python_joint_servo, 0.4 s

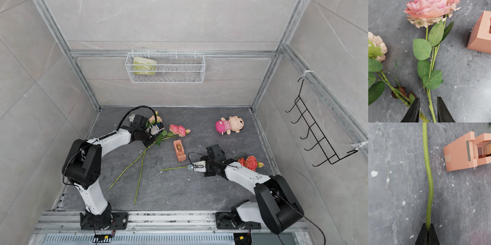R joints 26 75 31 -13 -11 -71, 254 -150 48, 39 39 -83, 89 6 45, 4. L joints -20 105 70 -24 9 35, 411 123 82, 42 -34 -84, -81 -56 -18, 25. Camera -138 -49 895, 64 -1 -77, 0 -100 1
right.servo_j([0.448, 1.315, 0.539, -0.234, -0.190, -1.235])
right.gripper.move(0.004)
left.servo_j([-0.351, 1.838, 1.218, -0.417, 0.164, 0.617])
left.gripper.move(0.025)

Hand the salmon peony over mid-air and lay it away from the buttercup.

right.servo_j([0.438, 1.363, 0.495, -0.128, -0.163, -1.217])
right.gripper.move(0.000)
left.servo_j([-0.336, 1.895, 1.224, -0.380, 0.141, 0.642])
left.gripper.move(0.024)
